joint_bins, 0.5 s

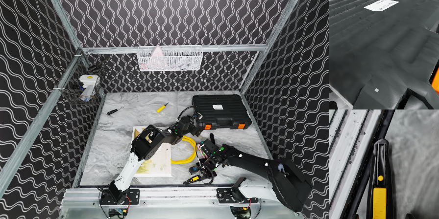R joints 40 73 32 -42 -31 -67, 92 -114 32, -26 46 -85, 93 34 -10, 44. L joints -45 135 80 36 8 2, 417 -160 56, 55 -77 -33, -81 -58 0, 92. Camera -121 56 902, 61 1 -79, -1 -100 -2

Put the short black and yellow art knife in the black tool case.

129 132 121 140 128 130 122 128 128 128 128 128 128 255
